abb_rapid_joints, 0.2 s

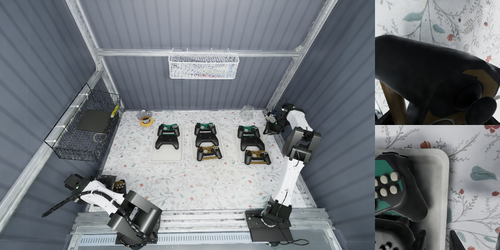R joints -22 138 122 -67 -15 -20, 478 -452 61, 21 20 -96, -1 -98 -21, 25. L joints 65 59 37 -56 18 -23, 124 447 93, 36 5 -93, 93 -9 36, 84. Camera -118 78 867, 64 -1 -77, -2 -100 0
T_ROB_R: MoveAbsJ [-21.9,138.3,122.5,-66.8,-15.0,-19.6], vmax, fine, tool0;
T_ROB_R: g_MoveTo 24.6;
T_ROB_L: MoveAbsJ [64.9,58.6,37.2,-56.2,17.9,-22.6], vmax, fine, tool0;
T_ROB_L: g_MoveTo 84.1;

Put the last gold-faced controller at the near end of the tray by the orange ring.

T_ROB_R: g_MoveTo 24.9;
T_ROB_L: MoveAbsJ [60.2,46.2,31.2,-56.3,25.0,-30.3], vmax, fine, tool0;
T_ROB_L: g_MoveTo 42.7;
